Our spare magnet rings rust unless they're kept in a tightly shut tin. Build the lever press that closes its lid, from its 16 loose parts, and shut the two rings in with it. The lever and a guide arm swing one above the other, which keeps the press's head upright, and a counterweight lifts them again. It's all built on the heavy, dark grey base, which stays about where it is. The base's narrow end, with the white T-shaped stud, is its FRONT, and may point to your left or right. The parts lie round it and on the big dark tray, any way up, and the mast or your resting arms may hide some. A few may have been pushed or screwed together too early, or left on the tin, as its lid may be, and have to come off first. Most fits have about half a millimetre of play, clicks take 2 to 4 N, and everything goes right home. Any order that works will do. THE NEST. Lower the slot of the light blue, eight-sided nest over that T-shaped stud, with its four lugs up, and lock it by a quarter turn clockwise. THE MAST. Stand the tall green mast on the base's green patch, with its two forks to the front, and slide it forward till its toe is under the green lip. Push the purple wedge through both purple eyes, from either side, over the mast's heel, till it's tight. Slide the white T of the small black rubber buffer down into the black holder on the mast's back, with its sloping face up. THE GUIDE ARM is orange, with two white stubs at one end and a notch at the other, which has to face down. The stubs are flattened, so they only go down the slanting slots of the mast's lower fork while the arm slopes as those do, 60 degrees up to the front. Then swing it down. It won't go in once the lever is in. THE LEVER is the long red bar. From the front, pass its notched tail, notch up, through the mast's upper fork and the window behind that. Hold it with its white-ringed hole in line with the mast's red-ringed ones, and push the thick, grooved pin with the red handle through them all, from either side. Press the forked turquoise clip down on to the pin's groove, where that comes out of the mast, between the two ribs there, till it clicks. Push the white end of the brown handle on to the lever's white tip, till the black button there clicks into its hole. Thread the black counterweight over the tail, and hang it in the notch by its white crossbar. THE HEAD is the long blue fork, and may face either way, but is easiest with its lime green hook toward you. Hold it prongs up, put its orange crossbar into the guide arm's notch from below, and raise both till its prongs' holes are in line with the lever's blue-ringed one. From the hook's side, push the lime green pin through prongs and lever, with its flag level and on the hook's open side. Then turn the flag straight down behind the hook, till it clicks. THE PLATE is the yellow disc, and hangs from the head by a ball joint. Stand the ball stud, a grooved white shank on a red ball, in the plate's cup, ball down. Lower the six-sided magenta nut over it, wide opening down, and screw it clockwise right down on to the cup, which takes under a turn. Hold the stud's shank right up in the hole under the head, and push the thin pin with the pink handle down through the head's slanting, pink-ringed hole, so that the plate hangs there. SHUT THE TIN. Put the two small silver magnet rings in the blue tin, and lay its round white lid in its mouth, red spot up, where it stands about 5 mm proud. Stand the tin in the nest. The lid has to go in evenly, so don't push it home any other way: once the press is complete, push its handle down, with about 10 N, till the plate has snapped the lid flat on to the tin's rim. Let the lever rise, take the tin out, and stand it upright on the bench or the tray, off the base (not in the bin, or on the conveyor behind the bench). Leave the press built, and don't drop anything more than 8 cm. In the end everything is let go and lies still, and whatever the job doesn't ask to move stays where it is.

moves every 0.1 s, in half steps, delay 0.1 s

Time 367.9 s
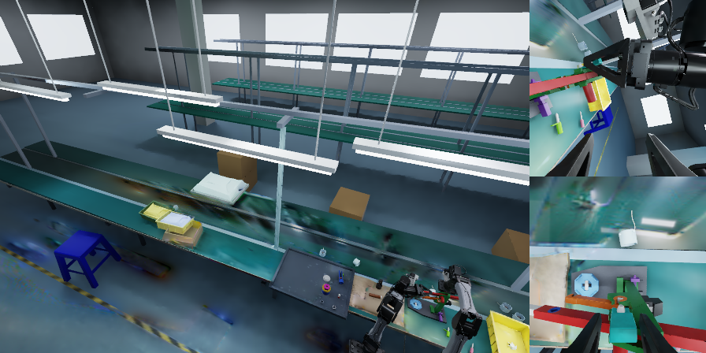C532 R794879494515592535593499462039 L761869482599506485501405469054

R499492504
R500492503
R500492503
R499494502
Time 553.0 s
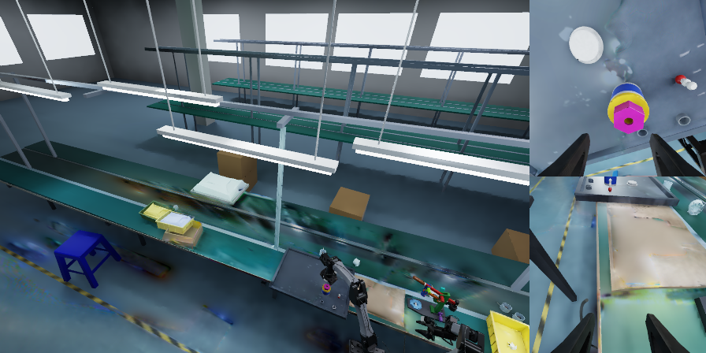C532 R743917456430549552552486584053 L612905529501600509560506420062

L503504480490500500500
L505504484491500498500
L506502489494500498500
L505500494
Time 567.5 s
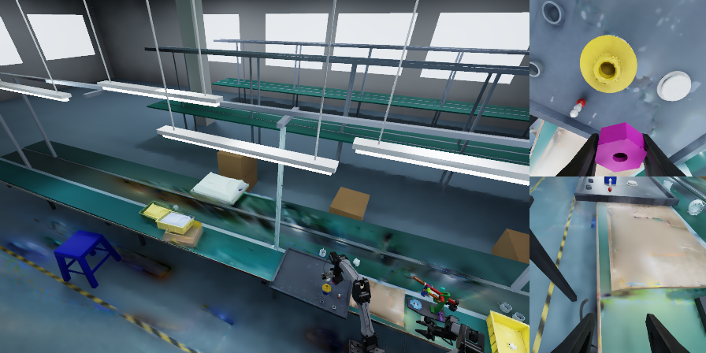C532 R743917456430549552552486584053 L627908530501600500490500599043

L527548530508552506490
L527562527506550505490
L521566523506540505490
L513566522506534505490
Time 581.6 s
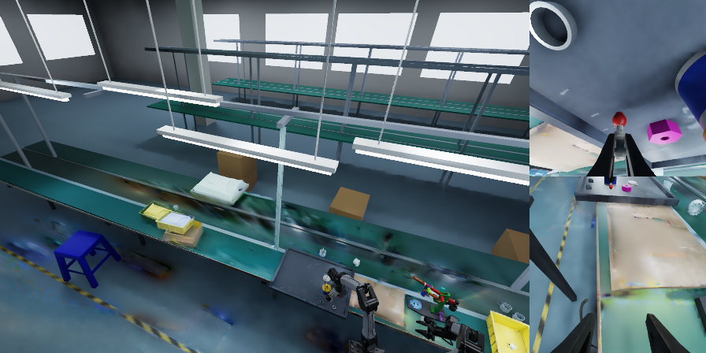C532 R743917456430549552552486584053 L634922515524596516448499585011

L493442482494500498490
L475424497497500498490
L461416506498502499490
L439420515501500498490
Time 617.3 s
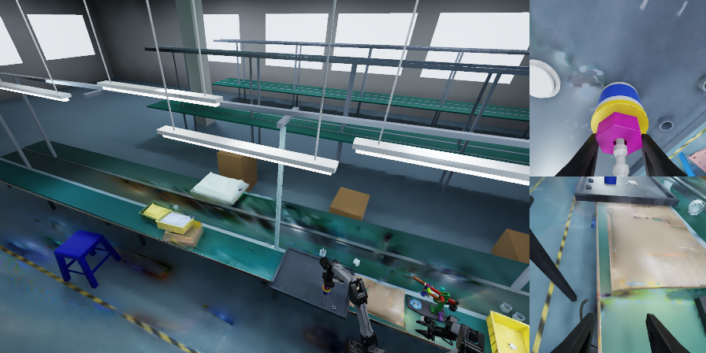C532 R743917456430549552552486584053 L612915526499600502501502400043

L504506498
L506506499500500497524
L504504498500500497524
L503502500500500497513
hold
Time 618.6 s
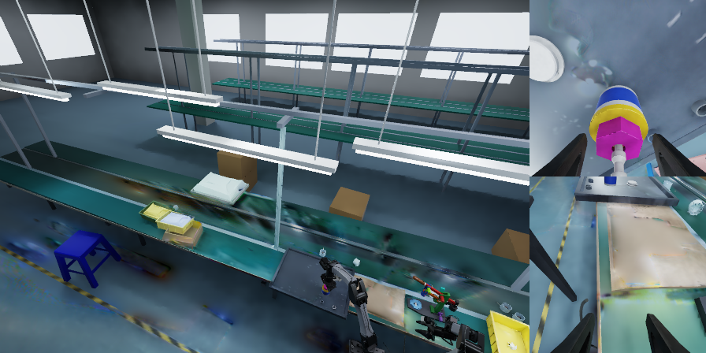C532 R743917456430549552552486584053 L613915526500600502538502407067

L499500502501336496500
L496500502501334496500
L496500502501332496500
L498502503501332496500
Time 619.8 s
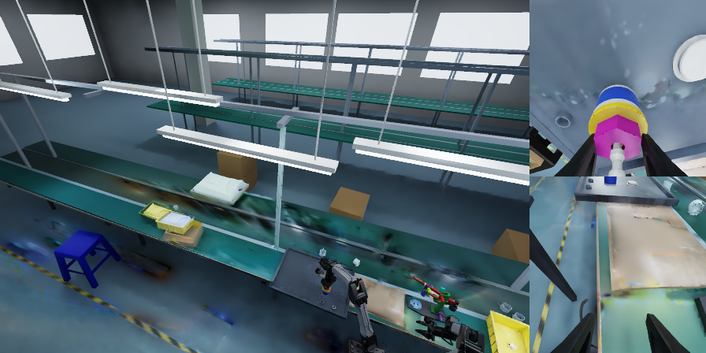C532 R743917456430549552552486584053 L613915526501600502575498566044

L494502501499488502500
L494502501499490502500
L494502501499492502500
L494502501
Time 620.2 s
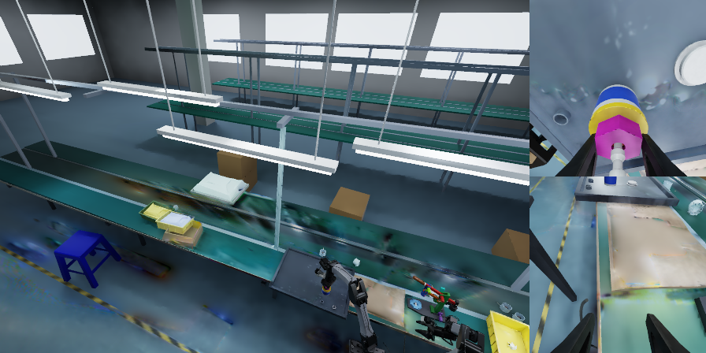C532 R743917456430549552552486584053 L613915526501600502571498570043

L494502501
L494500501
L496500502
L496496502
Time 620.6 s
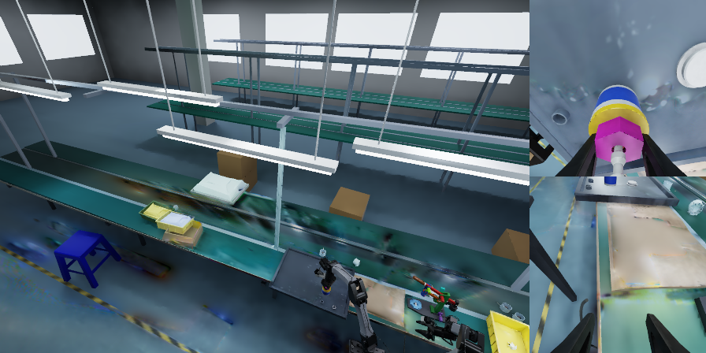C532 R743917456430549552552486584053 L613916526501600501570498571043

L497496500
hold
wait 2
L498498499502524501500
L498498499500546503500
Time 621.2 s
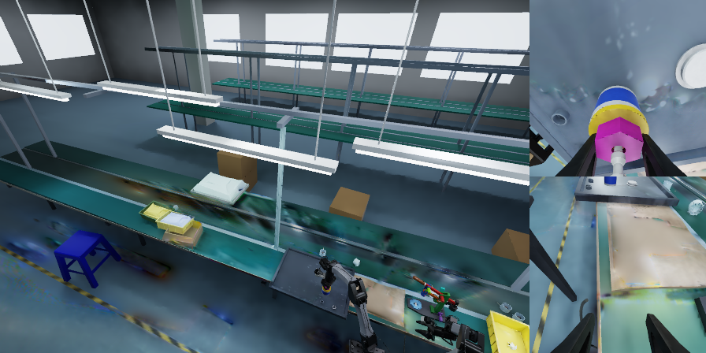C532 R743917456430549552552486584053 L613916526501600501570498571043

L500498500500586503500
L500498500502618504500
L498498499501642506500
L498498499501654506500
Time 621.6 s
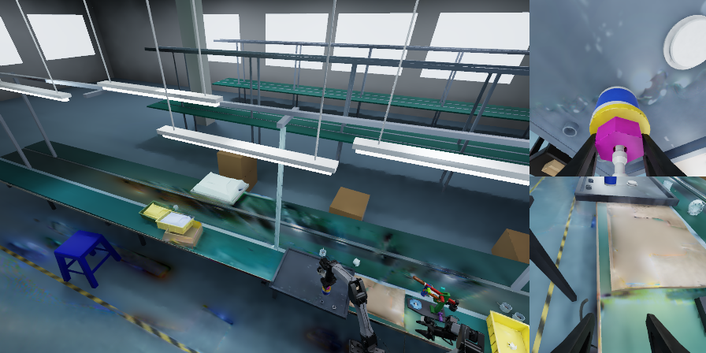C532 R743917456430549552552486584053 L613916526501600502591498541043

L498498499501660506500
L498498499501662506500
L498498499501664506500
L500498500501664506500
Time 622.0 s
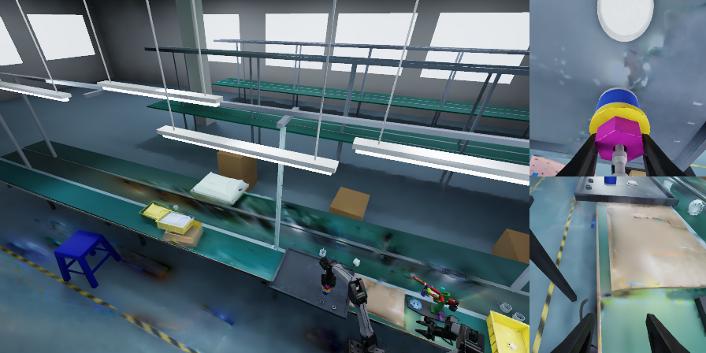C532 R743917456430549552552486584053 L613916526501600502595500469043

L498498499501642506500
L498498499499620504500
L498498499500582503500
L498498499500550503500
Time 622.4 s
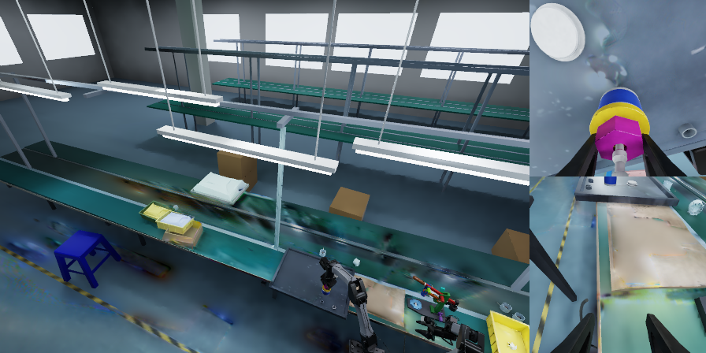C532 R743917456430549552552486584053 L613916526501600502558502418043

L500500497499528502500
L501500498499516502500
L501500498500512500500
L500500497500508500500
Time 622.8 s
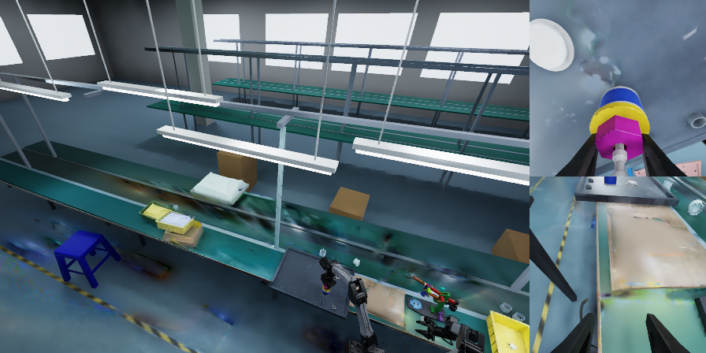C532 R743917456430549552552486584053 L613916526500600502546502411043

hold
hold
hold
hold
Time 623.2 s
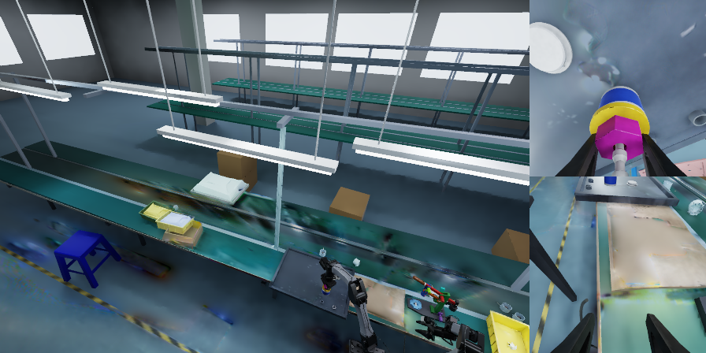C532 R743917456430549552552486584053 L613916526500600502543502410043

L500500500498500499523
L500500500498500499523
L501496498498498499512
L502492497
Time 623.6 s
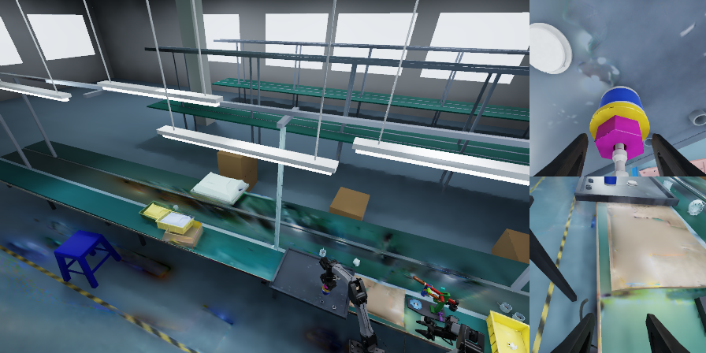C532 R743917456430549552552486584053 L613916526500600502542502409065

L501488496
L502484494
L503476492496498499500
L504472491
L504462488
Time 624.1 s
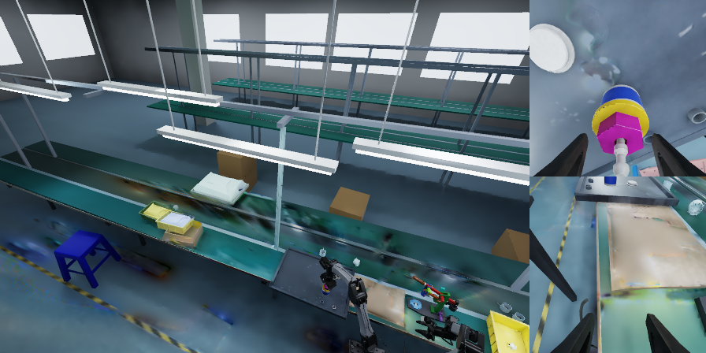C532 R743917456430549552552486584053 L612914527500600503542503409065

L502460484492498497500
L502454484494498498500
L500450487493498500500
R504498501500510500486 L498446499497494508500
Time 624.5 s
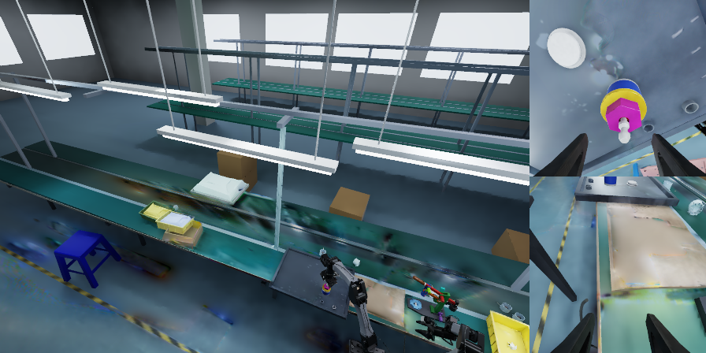C532 R743917456430549552552486584053 L612906527499600504542504410065

R512496501497522500486 L495438514504488515500
R521496498495536504492 L496446522510478520500
R534498498494546505500 L500458527515468523500
R548504498492552507500 L501472528519462524520
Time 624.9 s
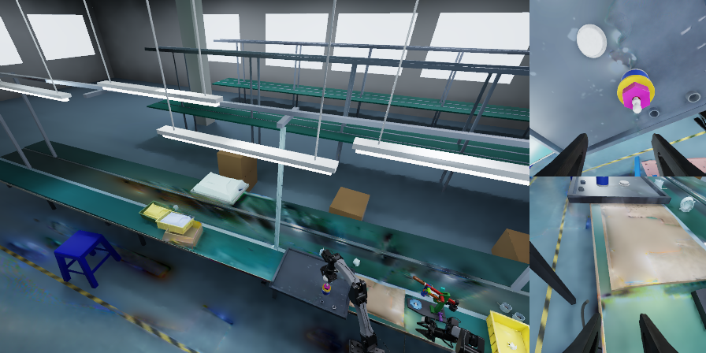C532 R743916455435548558561488578040 L610897531491599509545512412065

R557506500493554510500 L497468535529458529520
R567508500494554508500 L491466536536454532511
R570508499495554506500 L489458539543452532500
R575508496496554505500 L489456542549452531500
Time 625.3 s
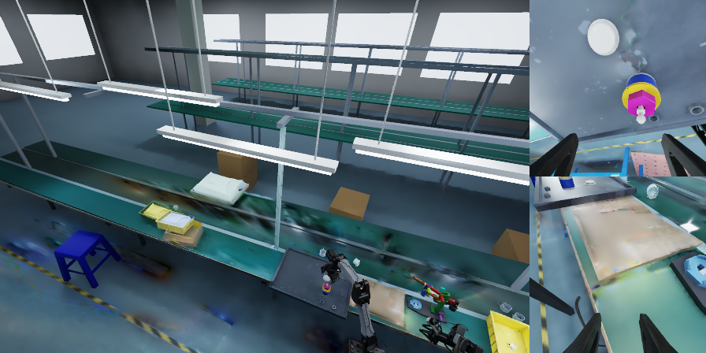C532 R751917453449547572580495559040 L612898533479597511556521420085

R576508494499554504500 L488458543553452529500
R582506491500554503500 L488462540554452528500
R584506487500552500500 L488464540555452526500
R588504485500552497500 L490462537559454524500
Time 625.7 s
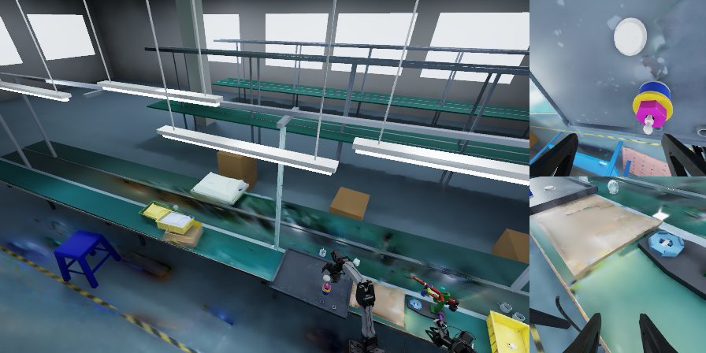C532 R762918451469546583594501535040 L612898535464591519566539436085

R590506482500552497500 L491460536561454522500
R591506475500554497500 L492458531565454520500
R593504472498554496500 L491454533566454519500
R597500467498554493500 L493456527567454517500
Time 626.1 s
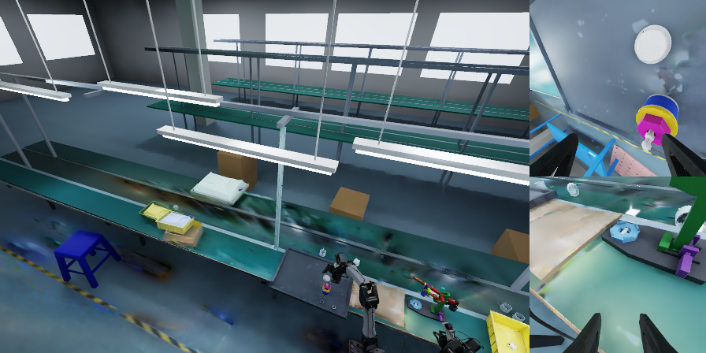C532 R774919447491547588600504508040 L613900537452584527571555456085

R599496464497554490500 L494456525568456515500
R575498473497540490500 L493454522558466513500
R574498467496540492500 L493452522560466512500
R580500459496542492500 L495450521563464512500
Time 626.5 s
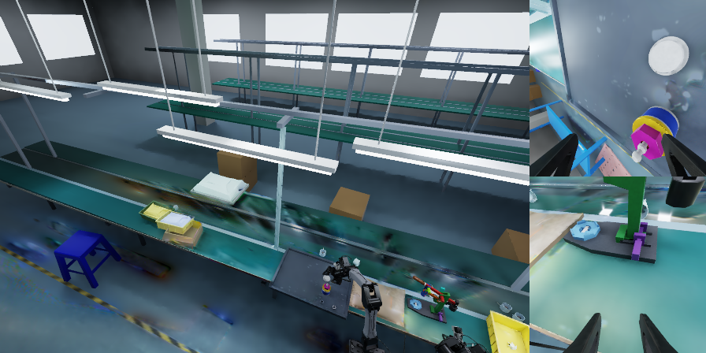C532 R785919442512548587599504484040 L614902537442575532572565477085

R569500464496536492500 L497452515554470510500
R571500461494538491500 L499452514556470509500
R576500454493540492500 L499452512561470508500
R572500456493538492500 L497454508557472507500
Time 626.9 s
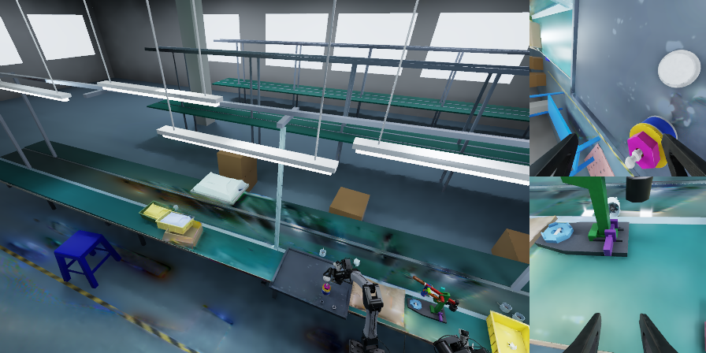C532 R794920437527549583594504467040 L614903537436568536571570495085

R577498453492540491500 L500454507560472507500
R585494449491542488500 L498452509562470506500
R581490451492538487500 L500452507558474506500
R584488450492536487500 L502454504562472506500
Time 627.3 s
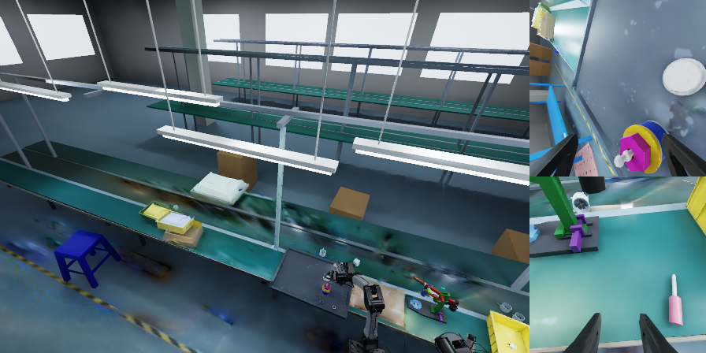C532 R802922430540552575587505450040 L615904535431561539569571512085

R590488449491536486500 L503454500568470505500
R585488456491534486500 L505456494574466505500
R579486464492528484500 L506454492578466503500
R566486474495522484500 L504452491580466502500
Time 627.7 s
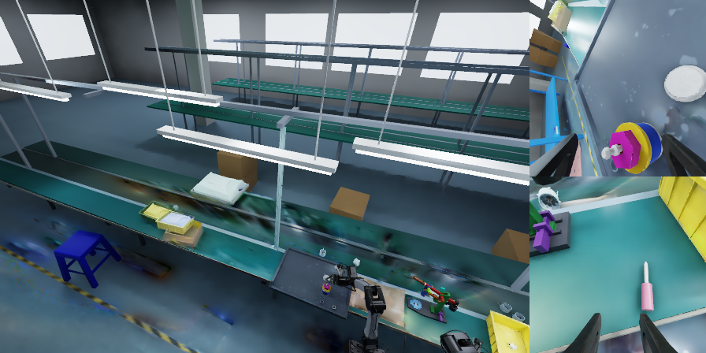C532 R808924425548556567579506439040 L617906533425552541565569531085

R559486481495518484500 L504452488582466501500
R552486484495514484500 L502454487584466500500
R545488486496512485500 L503454485586468499500
R540486487496510485500 L506458482586468499500
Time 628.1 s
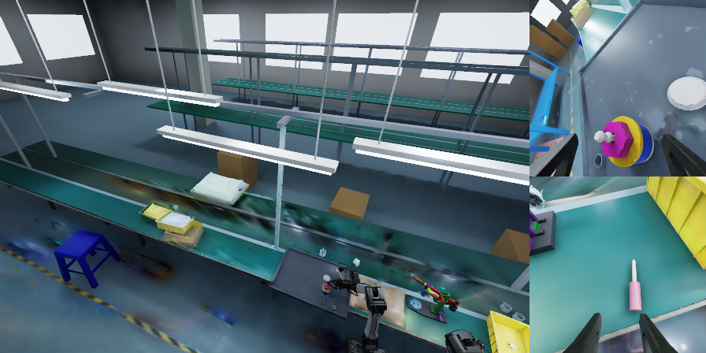C532 R811926423551557564575506435040 L618908530420541543560559555085

R536484489496510485500 L507460480585470496500
R534480491496508485500 L507466480584472495500
R532482491495508486500 L507476478582472493500
R530484490497508488500 L507486478575474493500
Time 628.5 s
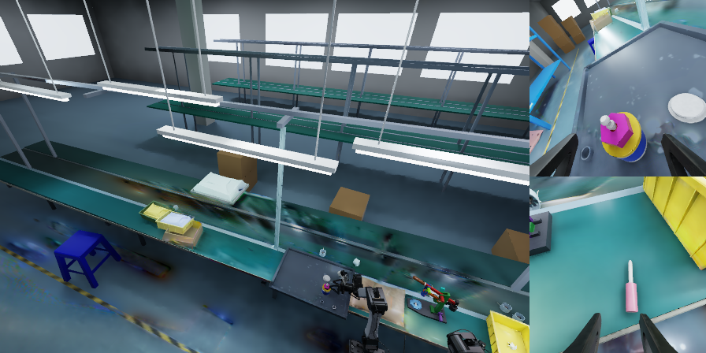C532 R812927423553557564575505434040 L620907526415530544553540575085

R530484490497508488500 L507498478569476494500
R526484492497506488500 L504504481562480494500
R521486495497504490500 L503504482556482494500
R515490496498502493500 L502502487549484494500
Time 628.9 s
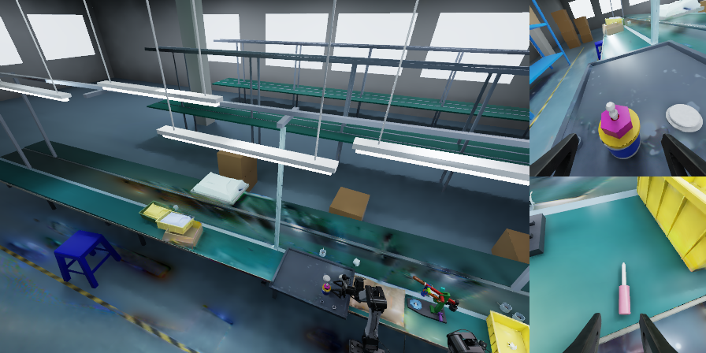C532 R814926422556556561573502432040 L621910523412522543547520586085

R510492500 L503500490544486495500
R506494502 L500496490535488496500
L500498490532490497500
L500502490530492497500
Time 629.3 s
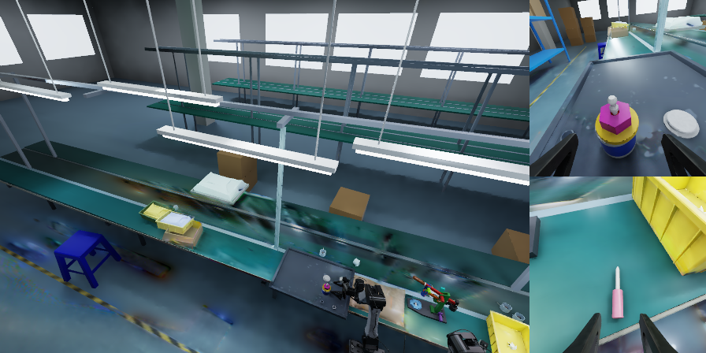C532 R816925421558555560572500431040 L622912523411518542544508589085

L497508490524492498500
L497510490521492498500
L497504490518492499500
L497498490518494499500
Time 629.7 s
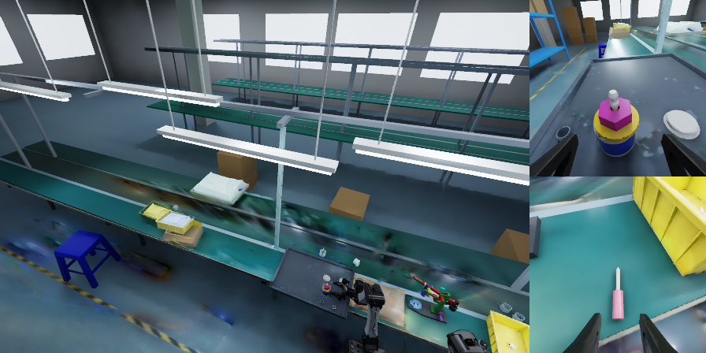C532 R816924421558555560572499431040 L622914523411517542543505590085

L497492490518494499500
L497492490518494499500
L498496489516494499500
L497496488513494500500
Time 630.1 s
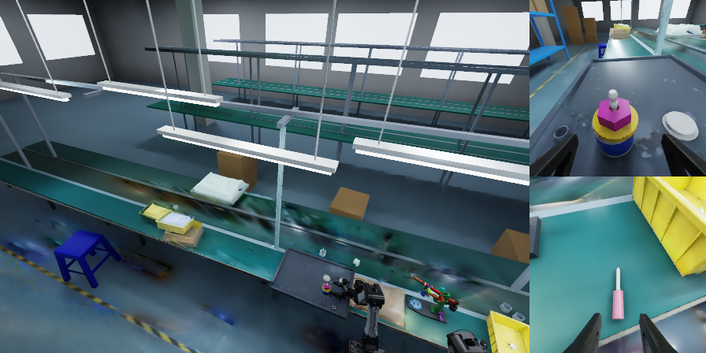C532 R816924421558555560572499431040 L622914523411516542543502590085

L497496490510494500500
L499496494508496499500
L501498498506498499500
hold
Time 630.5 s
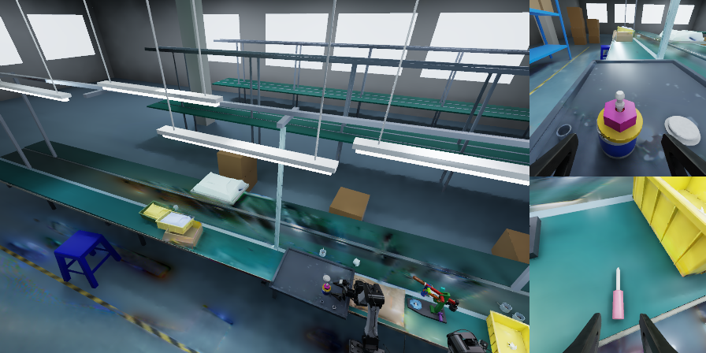C532 R816924421558555560572499431040 L621913522409514540540497592085

hold
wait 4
R502504501 L495502504
R504506501500502500500 L488504506
R506510502 L484504508
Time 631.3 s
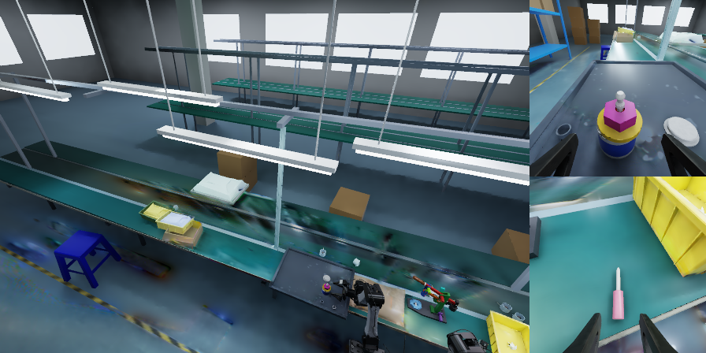C532 R816925422558555561573500431040 L621914522409514540540496592085

R509508502 L482504511
R510506500499502494500 L479502515
R510506500500502493500 L477500518
R510506500500502493500 L477500521
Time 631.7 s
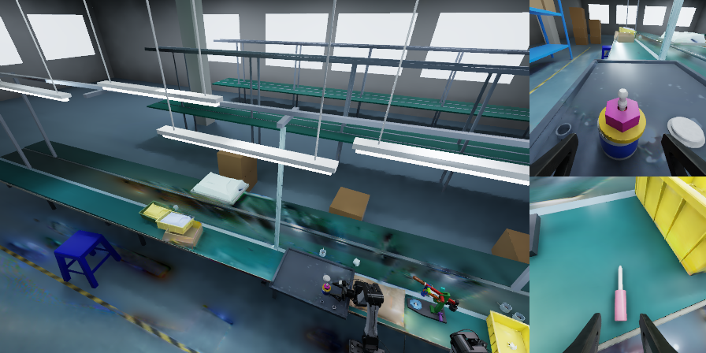C532 R816927422557556561573501431040 L620915522409513539539497592085

R507508500499502494500 L479498525501506498500
R504508501 L480498527501508498500
R503510500 L481496529501508498500
R501512498 L481494529503508500500
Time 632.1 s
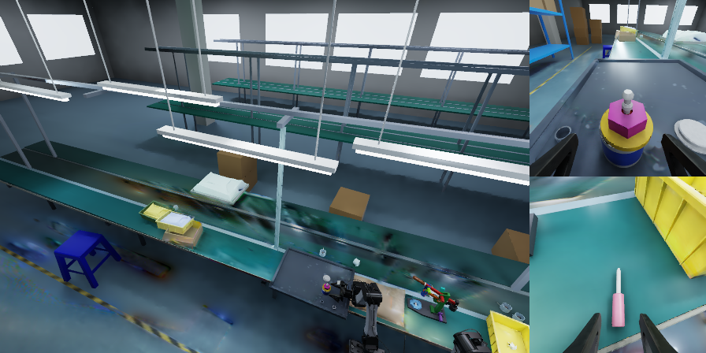C532 R817927423557555561573500432040 L617916522409514539539498592085

R500514500 L480494530503506500500
R500514500 L481494533503506500500
R497516500 L481492533503506500500
R498514499 L481490533503506500500
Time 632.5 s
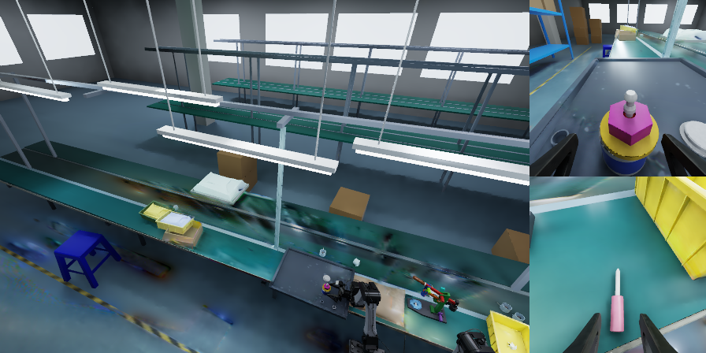C532 R818929423557555561573500432040 L615918523409514538539498592085

R496514499 L479490532503506500500
R496516499 L483490530503506500500
R493516500 L488488526503508500500
R491520498500502500500 L493488527503508500500
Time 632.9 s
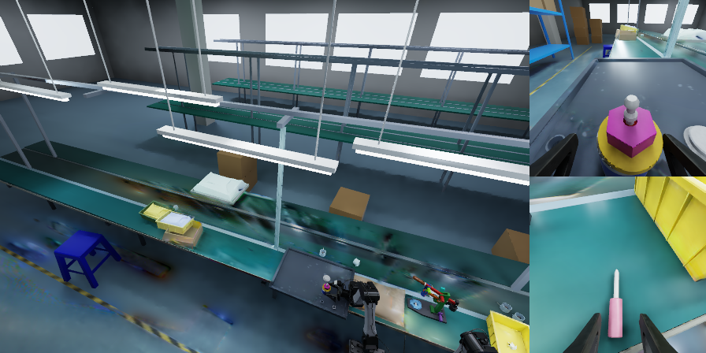C532 R819930424558554561573499432040 L613918524409514538538498592085

R488520499 L494488525503506500500
R488516499 L493488522503506500500
R488510499 L493488522
R490506497 L493490520
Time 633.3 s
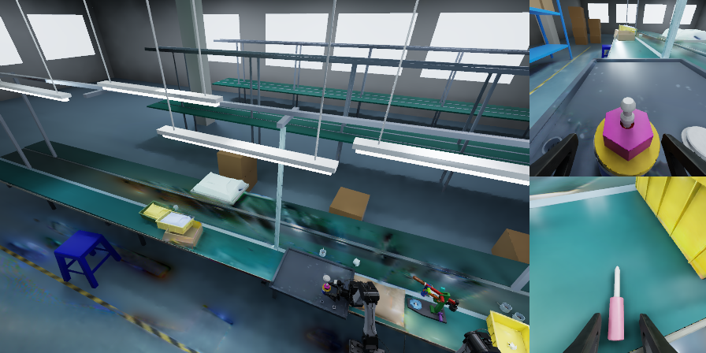C532 R819932424557554561573500432040 L612918525409514539540498592085

R488508496 L497492515
R485510497 L500496507
R485510497
R488508496
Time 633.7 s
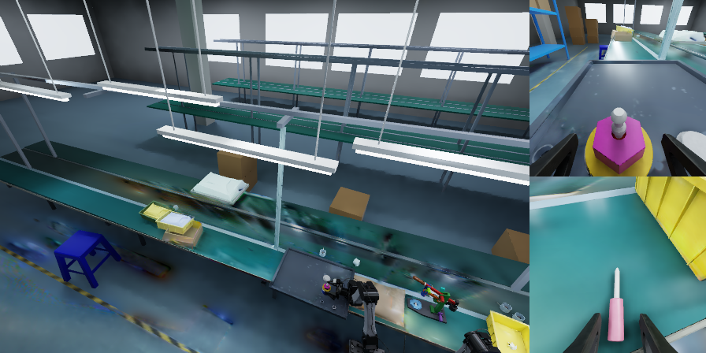C532 R819932424558554561573499432040 L612917527410514541541497591085

R495506496
R497506498
R497506498
R494506498
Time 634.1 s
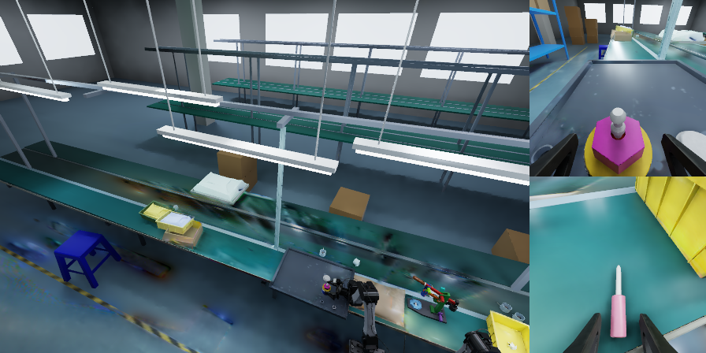C532 R819932424559553561573499431040 L612917527410514542542497591085

R494506498
R496506499
R496506499
R496504499
R496504499
R496506499
R497504498499500504460 L500500500500500500460
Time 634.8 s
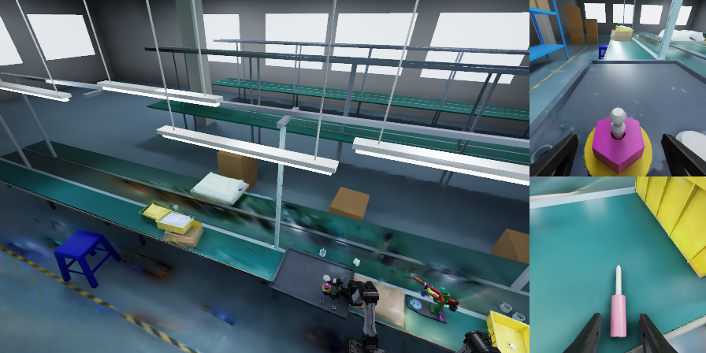C532 R818932424559553561573498431040 L612917527410514542542497591085

R496504499499500504460 L500500500500500500460
R497504498500500503484 L500500500500500500460
R497504498500500503488 L502500501500500500460
R497504498500500503488 L502500501500500500460
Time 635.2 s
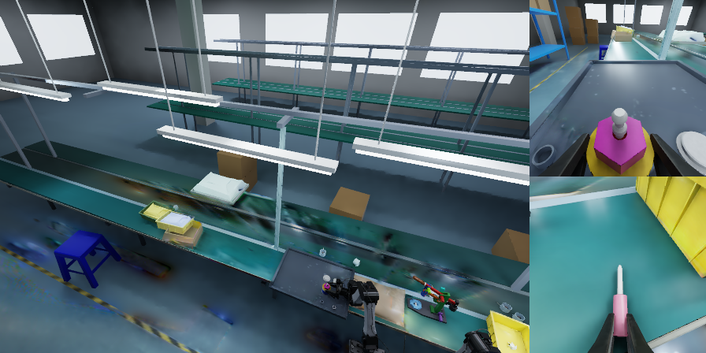C532 R818933424558553561573499432013 L612917527410514541541497591061

R497504500500500503488 L500500500500500500460
R497504500
R497504500
R498504499
hold
R497500500 L500498500
R497496500 L500494500497500500490
R497492500 L500488500
R497488500 L500484500
R500486500 L500476500
